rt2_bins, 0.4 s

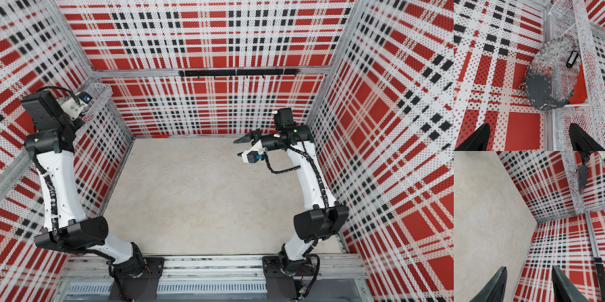R 327 -109 375, 14 91 -39, 47 29 83, 49. L 386 508 507, 73 65 -22, 5 -37 -93, 83. Camera -121 -71 894, 64 1 -77, 0 -100 -2

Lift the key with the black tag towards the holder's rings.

0 128 128 128 128 128 128 117 128 128 128 128 128 128 26
